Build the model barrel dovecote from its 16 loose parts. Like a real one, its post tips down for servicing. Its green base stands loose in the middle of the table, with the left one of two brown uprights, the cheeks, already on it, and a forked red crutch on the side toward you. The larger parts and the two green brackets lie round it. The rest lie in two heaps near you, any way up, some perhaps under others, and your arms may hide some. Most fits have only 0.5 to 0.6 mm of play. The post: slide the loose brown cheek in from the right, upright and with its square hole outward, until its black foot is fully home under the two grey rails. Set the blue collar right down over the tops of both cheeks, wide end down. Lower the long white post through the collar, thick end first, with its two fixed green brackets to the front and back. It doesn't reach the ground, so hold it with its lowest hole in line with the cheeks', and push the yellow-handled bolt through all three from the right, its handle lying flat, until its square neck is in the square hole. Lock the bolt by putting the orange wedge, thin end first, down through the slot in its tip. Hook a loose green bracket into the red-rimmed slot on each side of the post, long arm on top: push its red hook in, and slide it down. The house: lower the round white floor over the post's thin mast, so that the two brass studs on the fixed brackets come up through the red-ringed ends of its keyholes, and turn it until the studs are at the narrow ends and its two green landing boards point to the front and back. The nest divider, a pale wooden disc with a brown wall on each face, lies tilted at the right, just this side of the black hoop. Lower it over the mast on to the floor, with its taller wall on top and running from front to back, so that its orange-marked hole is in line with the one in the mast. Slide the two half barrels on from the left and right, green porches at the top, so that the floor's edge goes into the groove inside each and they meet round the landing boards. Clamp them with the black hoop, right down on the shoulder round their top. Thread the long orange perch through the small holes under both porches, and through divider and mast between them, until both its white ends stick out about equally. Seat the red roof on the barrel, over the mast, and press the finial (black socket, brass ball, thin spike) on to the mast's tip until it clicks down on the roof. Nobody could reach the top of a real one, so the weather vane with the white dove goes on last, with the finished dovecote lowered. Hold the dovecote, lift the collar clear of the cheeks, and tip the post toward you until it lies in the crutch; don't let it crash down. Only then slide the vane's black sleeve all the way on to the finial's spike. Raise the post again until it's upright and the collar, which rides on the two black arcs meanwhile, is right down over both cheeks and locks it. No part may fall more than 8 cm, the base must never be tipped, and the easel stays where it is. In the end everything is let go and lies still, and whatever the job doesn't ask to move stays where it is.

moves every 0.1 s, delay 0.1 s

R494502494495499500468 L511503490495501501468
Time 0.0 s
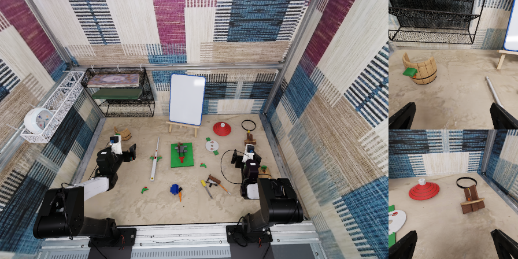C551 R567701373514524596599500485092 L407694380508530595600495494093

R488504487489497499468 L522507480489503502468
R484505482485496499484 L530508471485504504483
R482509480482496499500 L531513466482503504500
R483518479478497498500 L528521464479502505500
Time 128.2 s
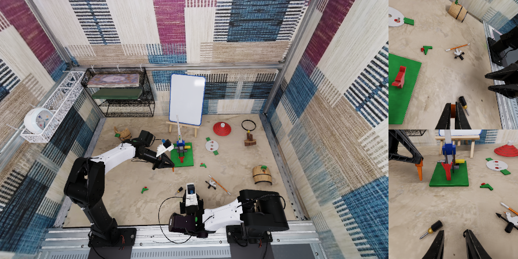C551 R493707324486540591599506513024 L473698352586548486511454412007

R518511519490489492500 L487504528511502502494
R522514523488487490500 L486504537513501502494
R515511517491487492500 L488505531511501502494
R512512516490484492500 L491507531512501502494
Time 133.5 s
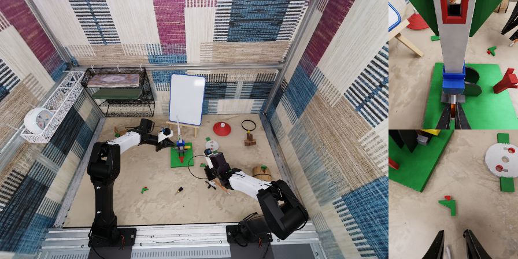C551 R518717357471577557589500546024 L469710390587549507509499400007

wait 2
L500502500
L500505500
L499506500
L499508500500501499494
L499510500
L500510500
L500506499
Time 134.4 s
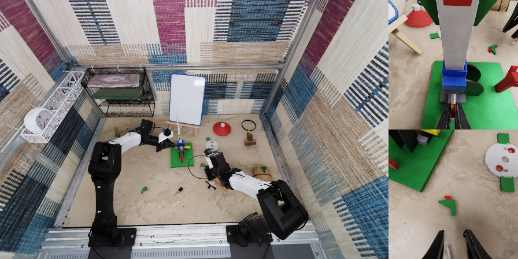C551 R518717357471577557589500546024 L470712390587550507509497400007

L500502499
L500502499
L500502499
L500502499
L500502499
L500502499
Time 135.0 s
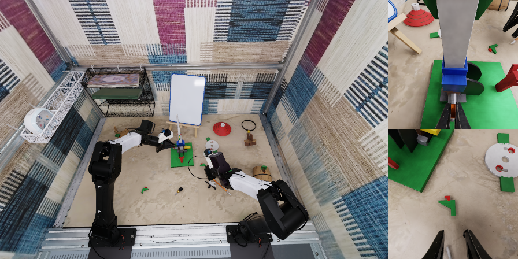C551 R518717357471577557589500546024 L470712390587549507509498400007

L500502499
hold
hold
hold
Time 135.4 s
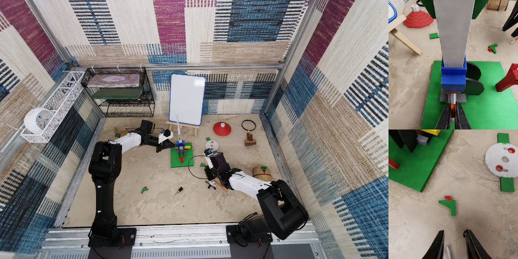C551 R518717357471577557589500546024 L470712390587548506508499400007

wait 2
R498503502 L501500500
R496506505 L502497501501501500494
R494509507501499500500 L501497501501501500514
R493513508 L500497501501500500513
R493514509 L499496502500500500511
R493514510 L498493502
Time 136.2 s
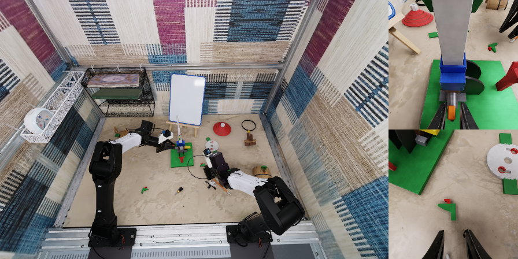C551 R517719359471577557589500546024 L470713390587548506508499400019

R493515511 L495490501
R492514512 L493488501
R493512512 L490486500
R493509512 L487483501
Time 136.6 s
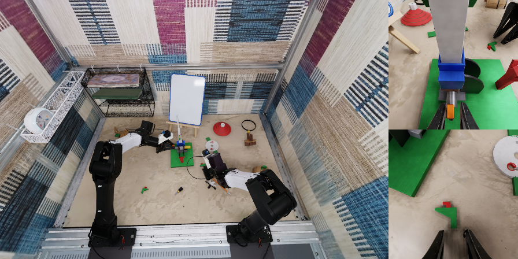C551 R516724360471577556589500546024 L469714389587549506507499400019

R493505511 L479477496500497500500
R495507509 L472471491500495501500
R497507506 L472473479499488503500
R498507503 L475474471498482505500
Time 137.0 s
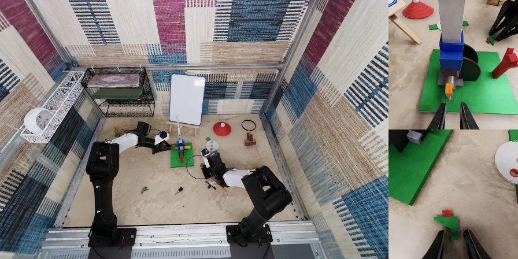C551 R514725363470575559589500546024 L462715387586550507511495401019

R499507501 L480478468498478507500
R499507501 L481481476499475507500
R499507501498499498477 L481484479499473508500
R499507501498499498477 L481486479498472508500
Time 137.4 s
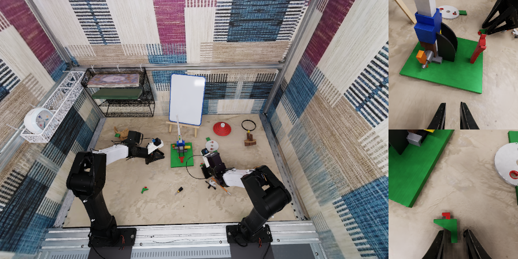C551 R514725364469575559589500546016 L455714372580558518530489405019

R500503499498499498492 L481487478498472508500
R501501496497499498494 L480487478498472508500
R501497496497499498494 L479489477498472508500
R501493496497499498494 L478490476498472508500
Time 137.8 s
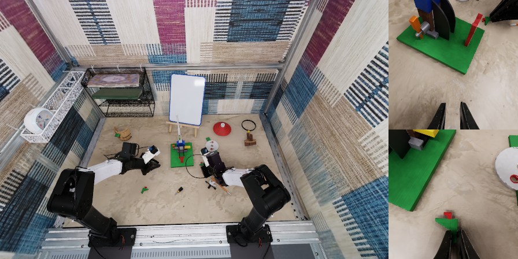C551 R513724364469574559589500546007 L449714359568566532552487416019

R502490496 L477492475497471508500
R501486497 L476493473497470508500
R500483499 L475494472496470509500
R498479502 L474497468494470509500
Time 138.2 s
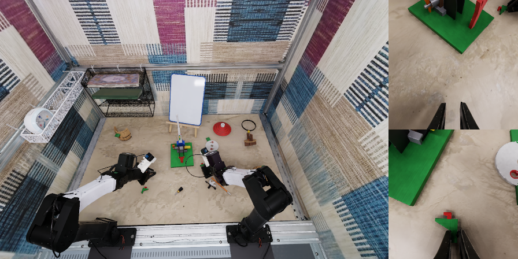C551 R514724363470577556589500546007 L444714348553573543571489431019

R498482502 L472500467493469509500
R498487502 L469503465492468509500
R498490502 L473502475494474507500
R498491502 L473502477495475507500
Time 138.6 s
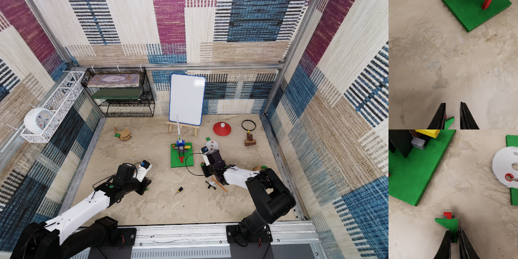C551 R514721363471577556589500546007 L439714336537579549586491449019

R497490503 L475502479495477507500
R497490504 L477501477496478507500
R497490504 L480499483498481505500
R498493503 L481499486499483505500
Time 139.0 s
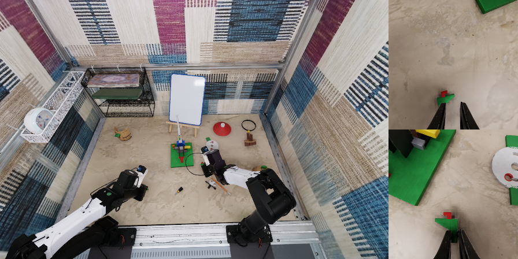C551 R514720363470577556589500546007 L435716329525584549593494464019

R499497501 L482498488499485504500
L484497489500487504500
L486496491501488503500
L487496492501489503500
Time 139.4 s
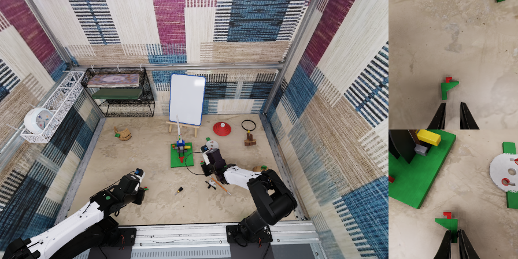C551 R514719364470576557588500547007 L433716325517586548596496473019

L487496492501490503500
L487496493501490503500
L489495494502491503500
L490495497502492502500
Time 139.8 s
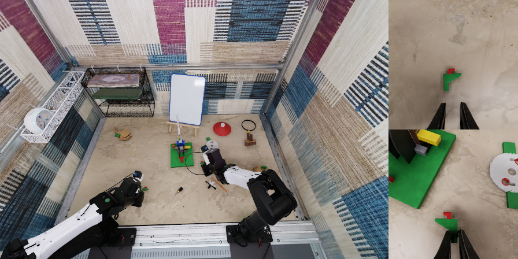C551 R514719364470576557588500547007 L432717322513587547598497478019

L491494500503493502500
L491493502503494501500
L492493503504495501500
L493493503504496501500
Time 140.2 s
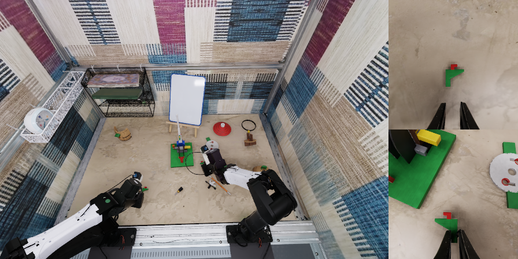C551 R514719364470576557588500547007 L431717320511588547598498481019

L494493503504496501500
L494494502503497501500
L496496501
L498497501
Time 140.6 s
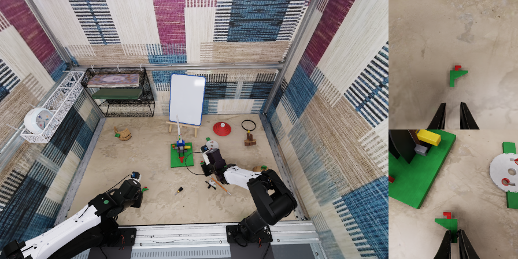C551 R514719364470576557588500547007 L429716321509586549599499484019

L500498501
L501498501
L502498501
L502498501
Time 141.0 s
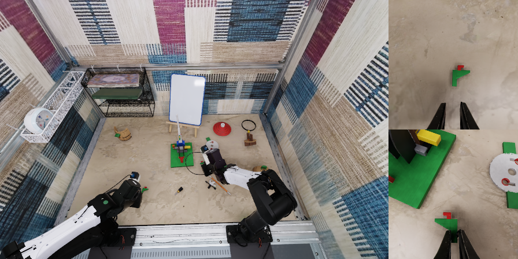C551 R514719364470576557588500547007 L429716321508586550599500485019

L502498502
L502498502
L502498502
L502497502
L502498502
L502498501
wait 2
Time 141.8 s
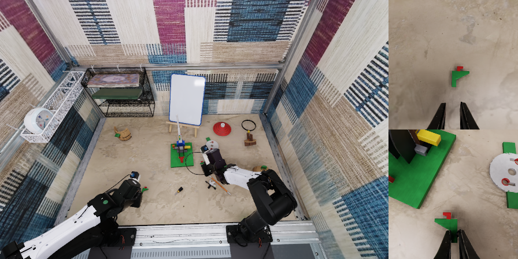C551 R514719364470576557588500547007 L429715321508586550599500485019

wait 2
R497494505507496497495 L501503502
R494488509513492493495 L501506503
R492483514519489490495 L501508505
R490480515522487488495 L501511504
R491479516524487488495 L500514503
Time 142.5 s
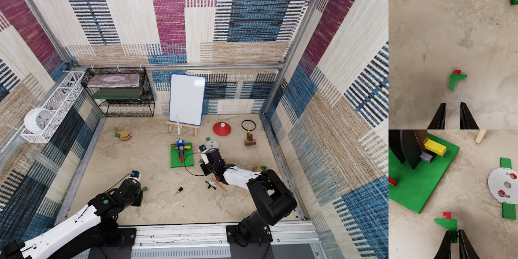C551 R512716366469572563584490553007 L430715323509585552599498485019

R492479516525487487495 L499516502
R491479515524487487495 L499517502
R490478515524487487495 L499517502
R490479514524487488495 L499517502
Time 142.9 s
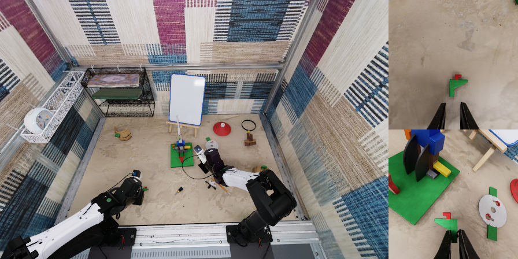C551 R509710370468560573574468559007 L430718324509585552599499485019

R490482513523487487495 L499516502
R490485512523487487495 L499516501
R489484512523487487495 L499515502
R489483512523487488495 L499516502
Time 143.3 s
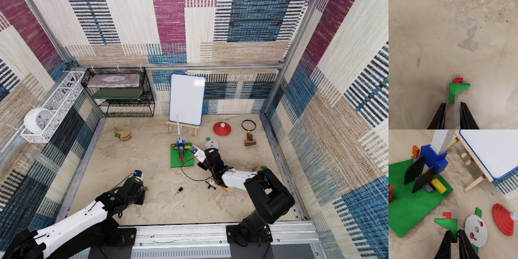C551 R507704374464548580561447559007 L430721326509586551599499485019

R488481512523487488495 L498516501499500500500
R488481511523486488495 L499515500
R488481511523486488495 L499514500
R488481510523485489495 L498512500
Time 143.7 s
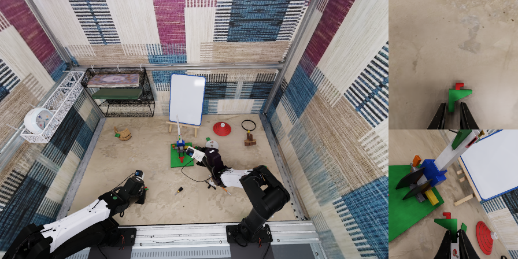C551 R503700378458535584546428553007 L431724327509586551599499485019

R488480511523486489495 L498511499
R488479511523486489495 L497510497
R486477511523485489495 L497509496
R486475513524485489495 L496509495
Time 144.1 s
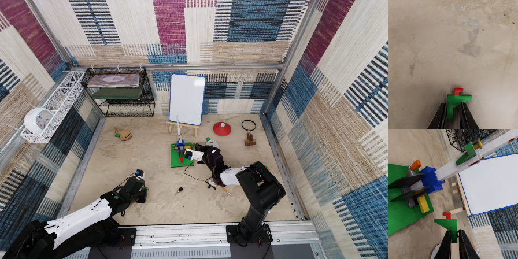C551 R501697381451525583529415543007 L431725328509585552599499485019

R485473513525485490495 L496509494
R485475512525485490495 L496509494498500501481
R485476511524485489495 L497508495498500501481
R486477511523485489495 L496503495498500501492
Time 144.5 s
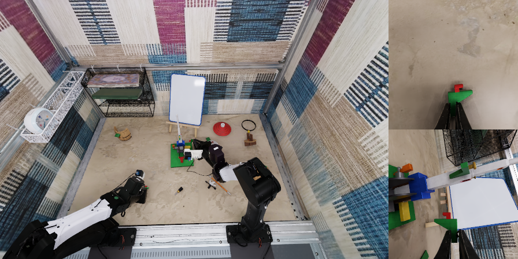C551 R498692385442514580514405527006 L431725328510585552599498485008

R487477511523486490495 L496499494497500502494
R484480510521487491495 L496496493497500502494
R482484508519488492495 L497492494497500502494
R481488504513491494495 L498490496
